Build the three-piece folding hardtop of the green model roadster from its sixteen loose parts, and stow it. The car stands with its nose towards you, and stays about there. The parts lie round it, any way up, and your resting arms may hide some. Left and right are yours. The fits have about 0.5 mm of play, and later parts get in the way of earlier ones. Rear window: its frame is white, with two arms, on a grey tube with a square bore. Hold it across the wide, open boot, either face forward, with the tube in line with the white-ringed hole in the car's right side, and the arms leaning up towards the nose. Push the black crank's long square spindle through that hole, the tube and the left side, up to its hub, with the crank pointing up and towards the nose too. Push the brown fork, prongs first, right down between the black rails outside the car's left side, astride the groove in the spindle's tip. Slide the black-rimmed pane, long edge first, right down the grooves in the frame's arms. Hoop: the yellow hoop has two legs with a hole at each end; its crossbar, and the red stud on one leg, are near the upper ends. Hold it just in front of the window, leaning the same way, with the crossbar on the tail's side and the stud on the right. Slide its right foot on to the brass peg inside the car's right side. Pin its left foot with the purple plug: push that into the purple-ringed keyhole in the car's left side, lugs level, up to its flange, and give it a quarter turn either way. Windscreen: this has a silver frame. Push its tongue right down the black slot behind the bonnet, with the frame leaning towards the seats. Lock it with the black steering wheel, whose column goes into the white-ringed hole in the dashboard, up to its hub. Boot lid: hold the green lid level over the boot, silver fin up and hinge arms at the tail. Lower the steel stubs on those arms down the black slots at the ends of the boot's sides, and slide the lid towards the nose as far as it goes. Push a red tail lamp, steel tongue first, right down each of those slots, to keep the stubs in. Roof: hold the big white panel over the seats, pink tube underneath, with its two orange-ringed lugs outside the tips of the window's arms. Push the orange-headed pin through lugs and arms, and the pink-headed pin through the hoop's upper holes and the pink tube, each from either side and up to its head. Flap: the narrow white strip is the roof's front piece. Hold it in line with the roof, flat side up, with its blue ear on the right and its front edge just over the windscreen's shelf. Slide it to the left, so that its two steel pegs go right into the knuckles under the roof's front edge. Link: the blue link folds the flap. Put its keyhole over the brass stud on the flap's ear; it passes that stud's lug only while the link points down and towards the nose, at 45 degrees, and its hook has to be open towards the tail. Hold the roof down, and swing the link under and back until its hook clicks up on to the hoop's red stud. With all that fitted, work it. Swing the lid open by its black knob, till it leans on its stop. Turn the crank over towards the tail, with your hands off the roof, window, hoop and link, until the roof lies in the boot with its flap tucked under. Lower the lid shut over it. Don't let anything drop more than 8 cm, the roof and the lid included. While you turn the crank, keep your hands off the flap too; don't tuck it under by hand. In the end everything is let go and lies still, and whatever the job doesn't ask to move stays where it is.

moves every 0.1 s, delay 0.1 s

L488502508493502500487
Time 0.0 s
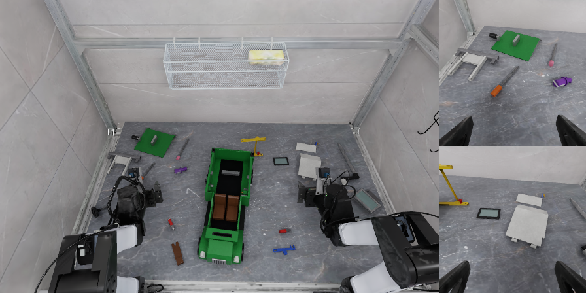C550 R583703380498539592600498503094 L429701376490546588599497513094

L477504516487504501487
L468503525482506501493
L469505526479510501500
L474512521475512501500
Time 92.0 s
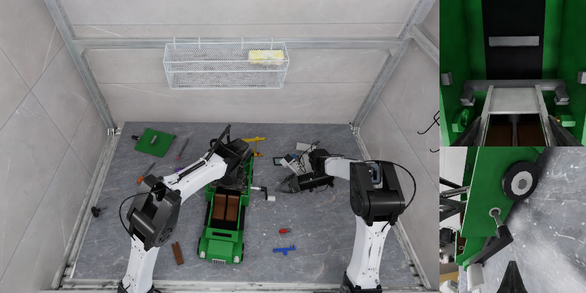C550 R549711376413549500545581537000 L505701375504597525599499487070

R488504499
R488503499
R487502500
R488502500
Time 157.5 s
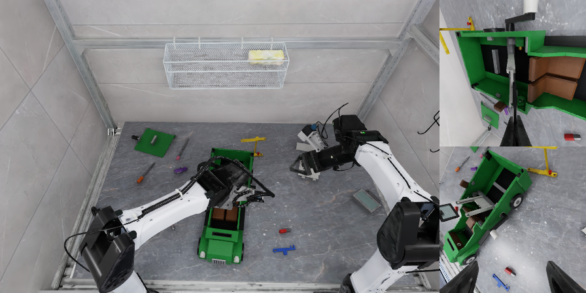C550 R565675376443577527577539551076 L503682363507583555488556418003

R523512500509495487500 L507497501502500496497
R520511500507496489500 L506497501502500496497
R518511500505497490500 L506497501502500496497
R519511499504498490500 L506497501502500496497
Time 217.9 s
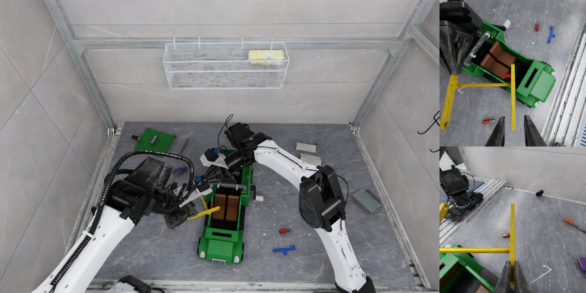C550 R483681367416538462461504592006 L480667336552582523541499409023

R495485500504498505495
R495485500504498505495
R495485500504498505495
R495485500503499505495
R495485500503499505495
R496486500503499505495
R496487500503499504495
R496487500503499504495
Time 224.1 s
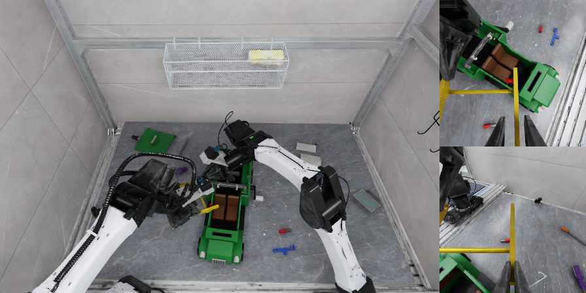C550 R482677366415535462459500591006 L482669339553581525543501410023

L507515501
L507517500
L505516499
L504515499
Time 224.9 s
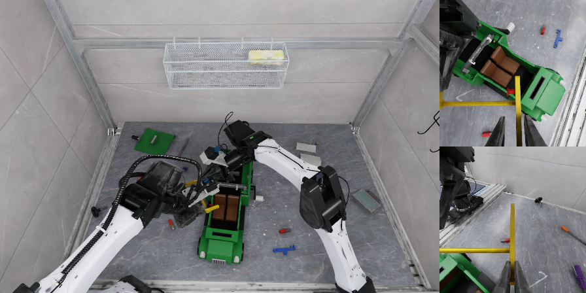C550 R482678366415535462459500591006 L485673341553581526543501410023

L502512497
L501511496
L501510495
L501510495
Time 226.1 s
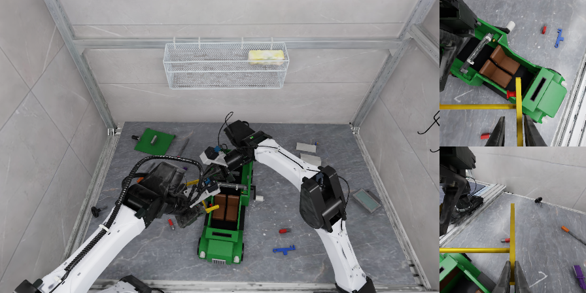C550 R482678366415535462459500591006 L486674341553581526543501410023

L501507496
L501507496
L501507496
L501506496
L501506496
L501505496
L501504497
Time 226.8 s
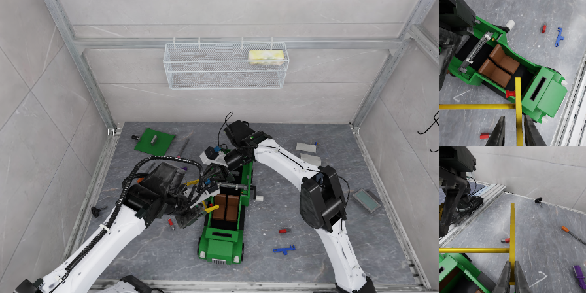C550 R482678366415535462459500591006 L485675340552581525543500410023

L501504497
L501504497
L501504497
L501504497
L501503497
L501502498
L502501498
L503501498500500500500
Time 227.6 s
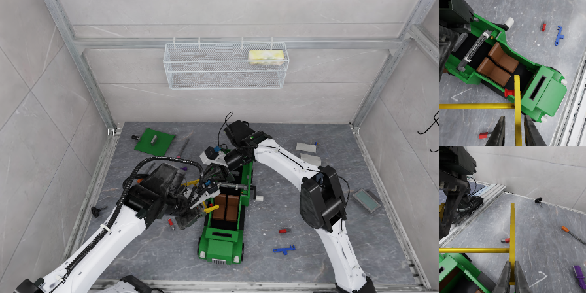C550 R482678366415535462459500591006 L485676340552582525543500410023

L503501498
hold
hold
hold
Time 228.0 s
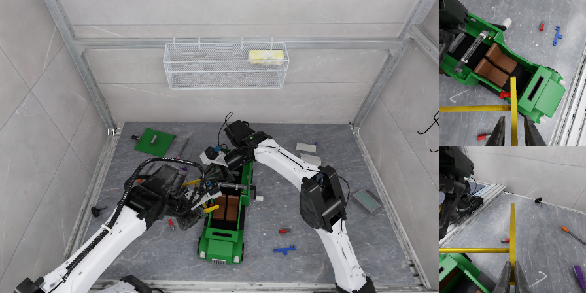C550 R482678366415535462459500591006 L486676339552582524543499410023

hold
L499500500501500501476
L499500501501500501476
L499500500501500501492
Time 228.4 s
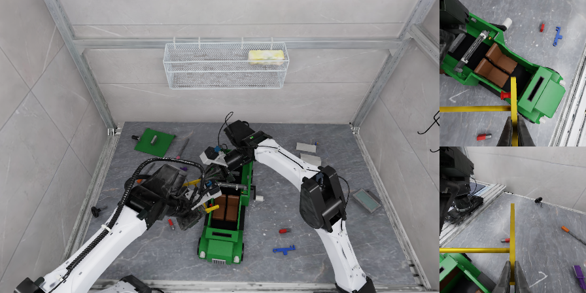C550 R482678366415535461459500591006 L486676340552582525543500410005

L499500500500500500495
L499500500501500500495
L499500500501500500495
hold
hold
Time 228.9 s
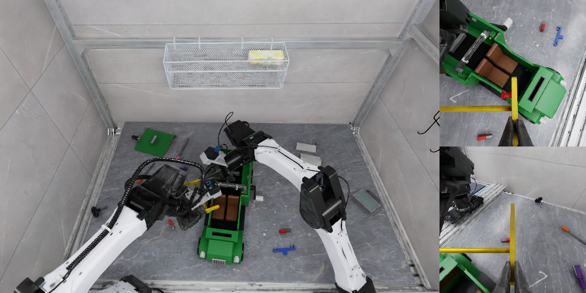C550 R482678366415535462459500591006 L486677340552582525543500410005

hold
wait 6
R500500500500500500514
R500500500500500500514
R500500500500500500511
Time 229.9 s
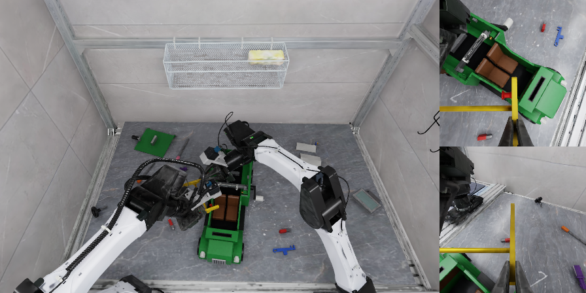C550 R482678366415535462459500591018 L486676340552581525543500410005

hold
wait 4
R508497505
R516495510500501499500
R522491513
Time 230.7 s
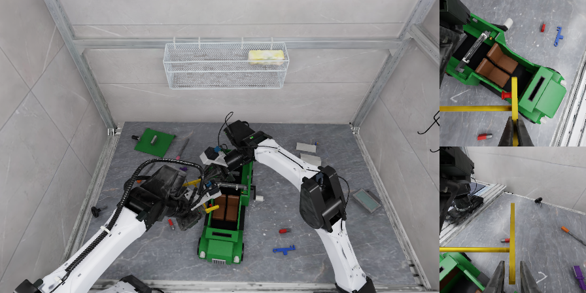C550 R483677366415535461458499591018 L486676339552581525543500410006

R525492514
R527497514
R526502510496500498500
R533510505494506494500 L506493505503498495494
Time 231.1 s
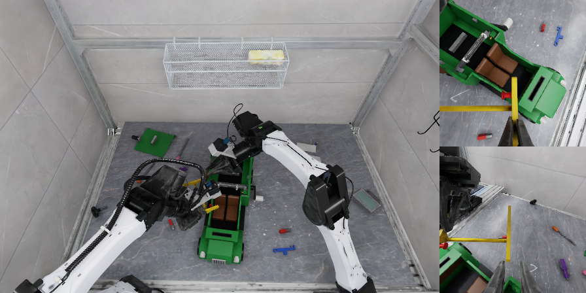C550 R490670371413535464460494591019 L486676339552581525543500410006

R541516501493511491500 L513485510507496490494
R535514499495511491500 L513485510507496490494
R535498505501514492500 L517479512510495486494
R536493508504516492500 L520476514511494484494
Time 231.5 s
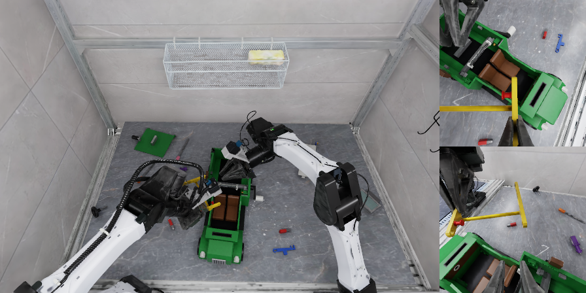C550 R501675370413539469468505595019 L488674341556577531546502411006

R531498506502514492500 L518478513510494485494
R535501510501516490500 L519475515511494484494
R538506510500518489500 L520472518513492483494
R533508507499515490500 L517475515511493485494
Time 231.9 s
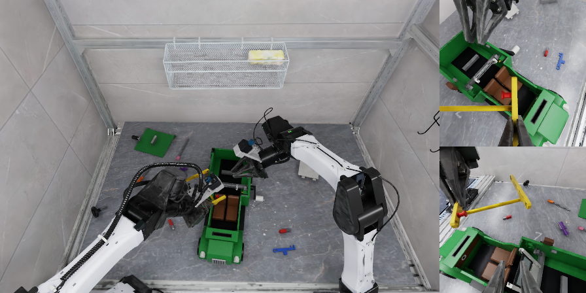C550 R512675370413545481482507598019 L493670344563567539551503414006

R537505508500517489500 L518472517512493483494
R539504509500518489500 L519468519513492482494
R534506506499515490500 L516472516512493484494
R538505507499516489500 L518468516513493483494
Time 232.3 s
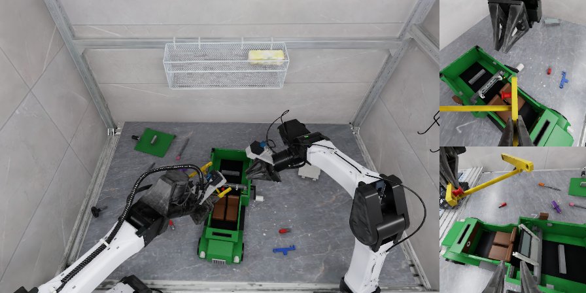C550 R523675370415552493498510599019 L498666347568555548555504417006

R540506507499518488500 L518465518514492481494
R535508504498515489500 L515468515513493483494
R539507505499517489500 L516467516514492482494
R542507505499518488500 L516465518514491480494
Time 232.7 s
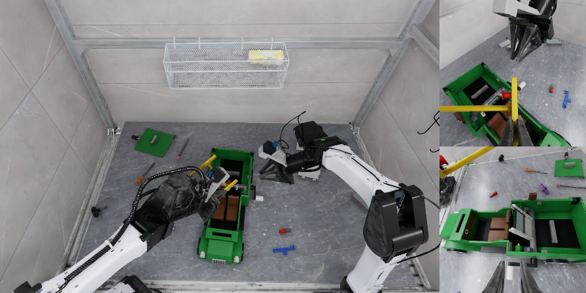C550 R533675370419558504512510599019 L502662350571542556560504420006

R537509504498516490500 L514468515512493483494
R540507505498517489500 L515467517513492482494
R543508504497518488500 L516464518514491480494
R537509502497515489500 L513469514512493483494
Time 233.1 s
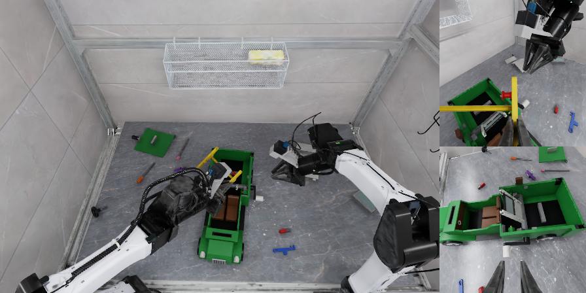C550 R544677371425565515528510595019 L507656354572527563565504424006

R541508502497517489500 L513467515512492481494
R544509500496518488500 L512463515514491480494
R539509499496515490500 L511467512512493482494
R542508500496517489500 L509469511512493483494
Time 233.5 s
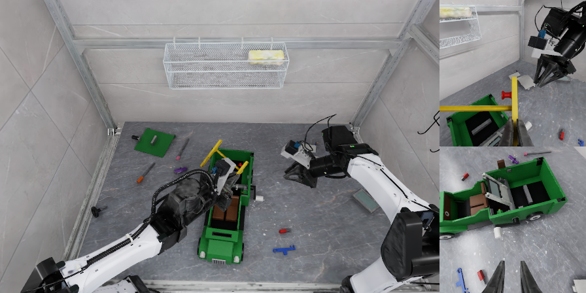C550 R556677371434571525543508590019 L512652358571513569569502428006

R544509499495518488500 L507468511512493483494
R538510498495516489500 L506472508510495485494
R542509498495517489500 L504476506508495487494
R545510498495518488500 L502476504507496487494
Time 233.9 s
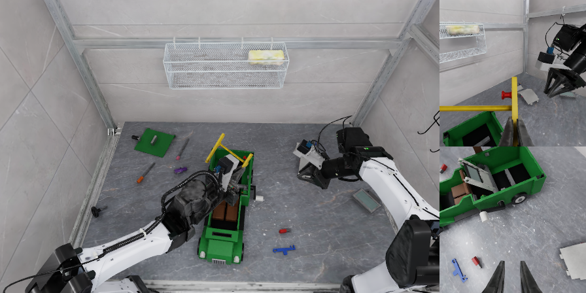C550 R566678371444576532556506583019 L515648361568501573573501432006

R540509497496516490500 L502479503506497489494
R539508497496515490500 L501484502505498491494
R536507497496514490500 L500487500504498493494
R535507498496514491500 L500488499503499494494
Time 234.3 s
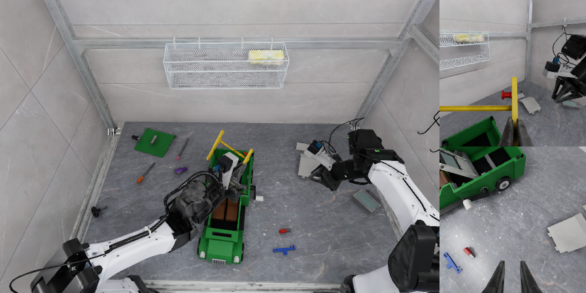C550 R576679371455581538567503574019 L515645362567495574574499433006

R532507497496513491500 L500490499502499495494
R510497495496509498500 L500492499502499496494
R490487493495506504500 L500493499502499496494
R476479492495504509500 L500493499502500496494
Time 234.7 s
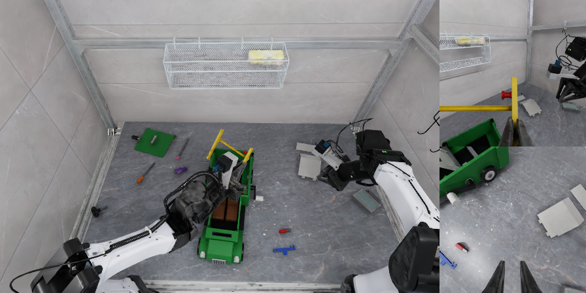C550 R581679370460583539573503568019 L515644362566494575575499434006

R468471493496503512500 L500493499502500496494
R464466494496503515500 L500493499502500496494
R466466494496503515500 L500494499501500496494
R465466494496503516500 L500494499501500496494
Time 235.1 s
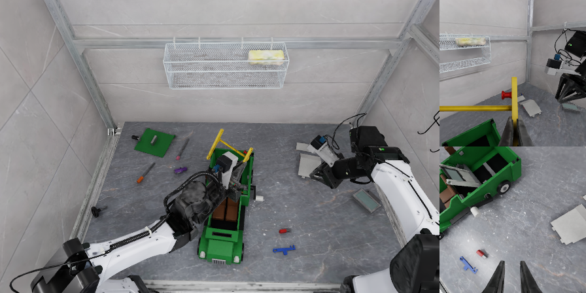C550 R570671368450579537573515567019 L515644361566493575575499434006

R464467494495503516500 L500494499501500497494
R465467494495503516500 L500494499501500497494
R465465495496503516500 L500494499501500497494
R465465495496504516500 L500494499501500497494
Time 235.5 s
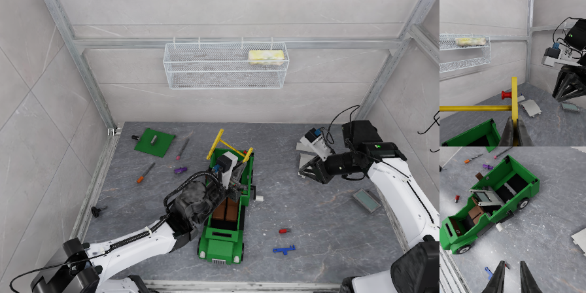C550 R559663366439572534570529566019 L515644361566493575575499434006

R466465496497504516500 L500494499501500497494
R465462498498504516500 L500494499501500497494
R465461500498504516500 L500494499501500497494
R466461501499503516500 L500494499502500497494
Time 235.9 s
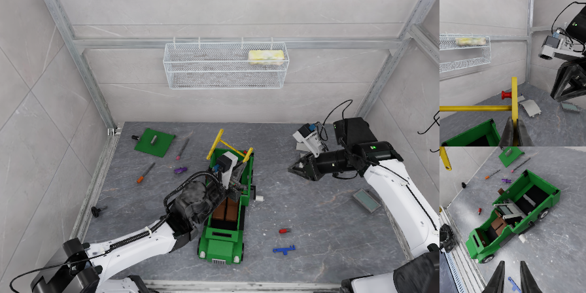C550 R547655363429564531566542562019 L515644361566493575575498434006

R466460501499503517500 L500495499
R466460502499504517500 L500497500
R468460502500504516500
R477466504502504512500
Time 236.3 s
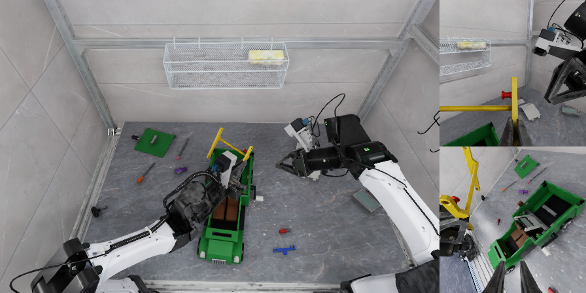C550 R538648362422556528560554560019 L515642361566490574575498433006

R481468506503504511500 L501502500
R483470506503504510500 L501503500
R483471505503503509500 L500503500
R485473505504503508500 L500503500
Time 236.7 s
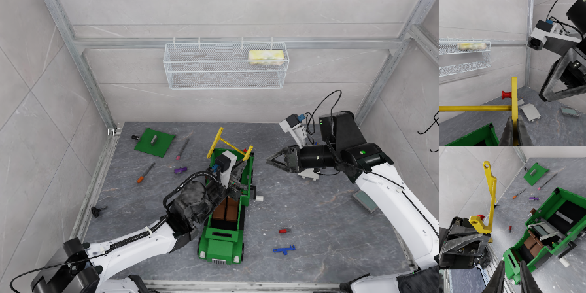C550 R530643361417548528555562556019 L515642361566490574575497433006

R489475506504503507500 L500503500
R491476506505503506500 L500503500
R492478506505502505500 L500503500
R492478505505502505500 L500503500
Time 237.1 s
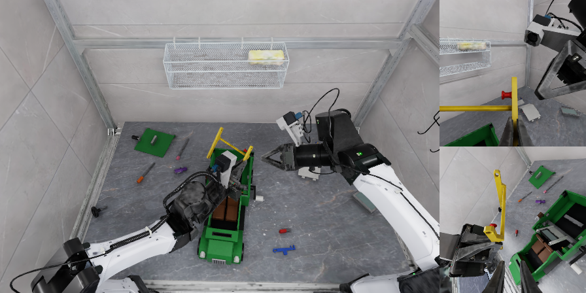C550 R527640361415545528553565555019 L515642361566490574575497433006

R492478505506502505500 L500502500
R491478505505502505500
R494480505506502504500
R496482506506502503500
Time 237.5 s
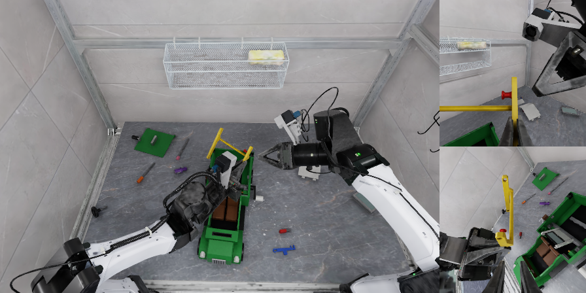C550 R525638360414543528551567554019 L515642361566490575575497434006

R499484507506503503500
R499485506506502502500
R499485506506502502500
R499486506506502502500
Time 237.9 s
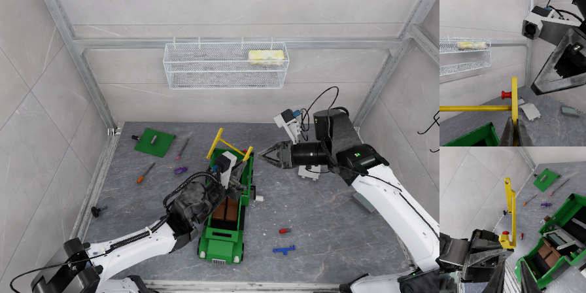C550 R525637361414542528550567554019 L515642361566490575575497434006

R499486506506502502500
R499486506506502502500
R499487505506502502500
R499487505506502501500
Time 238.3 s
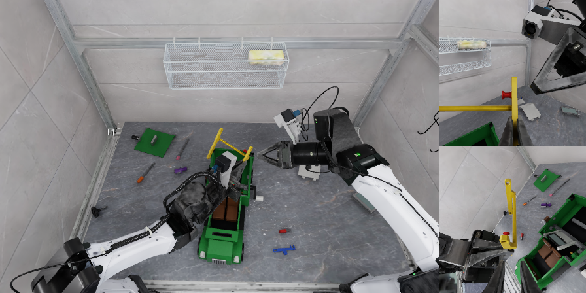C550 R525637361414541529550567554019 L515642361566490575575497434006

R500487505506502501500
R500488505506502501500
R500488505506502501500
R500488505506502501500
R500488505506502501500
R500488505506502501500
R500489505505502501500
R500491505504502501500
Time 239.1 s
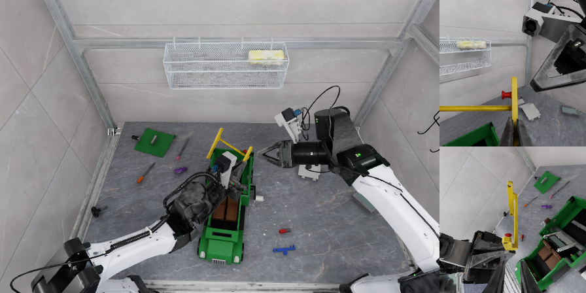C550 R525635361413540530550566556019 L515643361566490575575497434006

R500494504
R500497503
R500498502
R500498502
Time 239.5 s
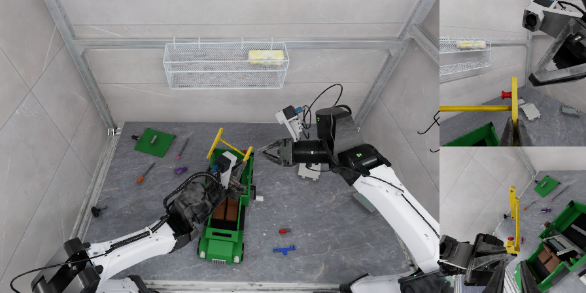C550 R525634362413539531550566557019 L515643361566490575575497434006

R500498501
R500498501
hold
R495499502500501499511
R489500503500502499511
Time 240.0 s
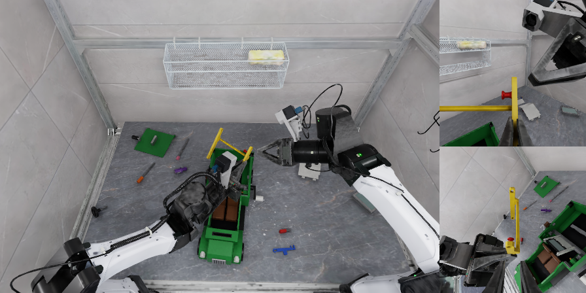C550 R524634362414539532550565557023 L515643361566490575575497434006

R486502505500502499506
R488507508
R491510511
R493511511
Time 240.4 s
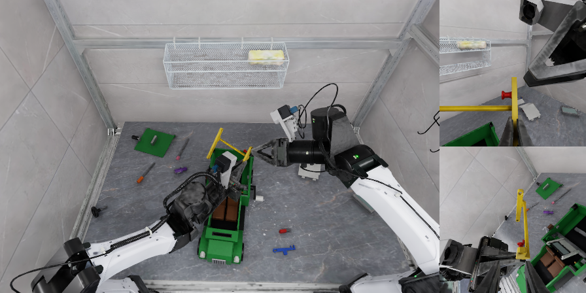C550 R521633361414538533550564558029 L515643361566490575575497434006

R493512510
R492512510
R491513510
R490514510
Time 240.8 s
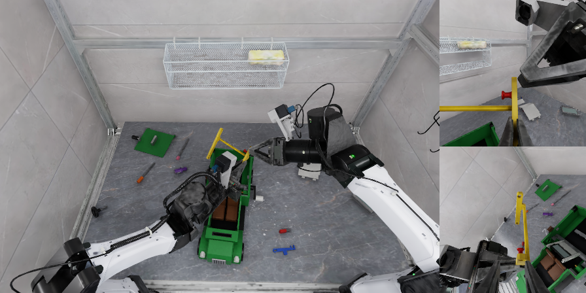C550 R519633362414538534551564558029 L515643362565490575576497435006

R492513508
R493513507 L503499499
R494512506497500499500 L503499498
R495512506 L503499498
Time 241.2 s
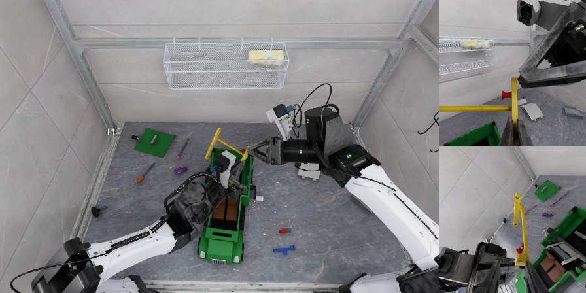C550 R518634363414538535551564557029 L514643362564491576577497436006

R494512506 L503499498
R494512506 L503499498
R494512506 L503499498
R494512506 L503499498
R494512506 L503499498
R495511505 L504498497
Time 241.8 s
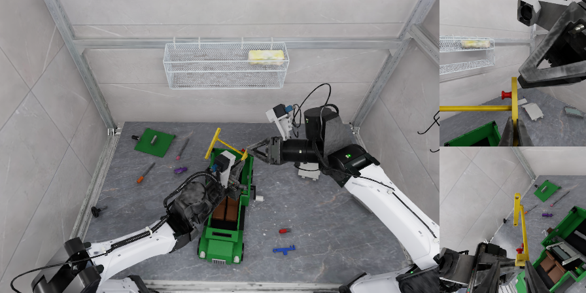C550 R518634363414538535551564557029 L514643363563491577577497436006

R497509502 L505497495501503500494
R498507501 L505495494501503499494
R498506500 L506494493501504499494
R498507500 L506494493501504499494
R498506500 L506494493502504499494
R498506500 L506494493502504499494
R498506500 L506494493502504499494
R498506500 L506494493502504499494
R498506500 L506494493502504499494
R498506500 L505494493502504499494
R501503500 L505494494502503499494
R505501500499500499500 L505494494502503499494
R507498500500501500500 L505494494502503499494
R510495499 L505494494502504499494
R509496499 L505494494502504499494
R509496498 L505494494502503499494
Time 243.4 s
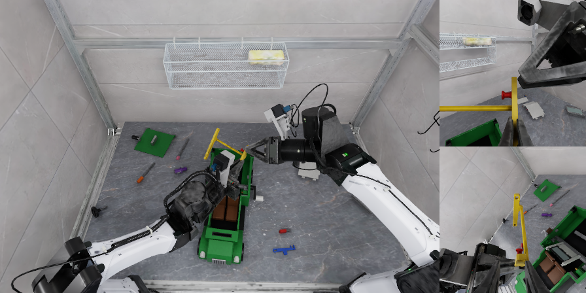C550 R518635364414538534551565556029 L514644363563492577577496437005

R508496498 L505494494502503499494
R508496499 L505494494502503499494
R508496499 L505494494502503499494
R508496499 L505494494502503499494
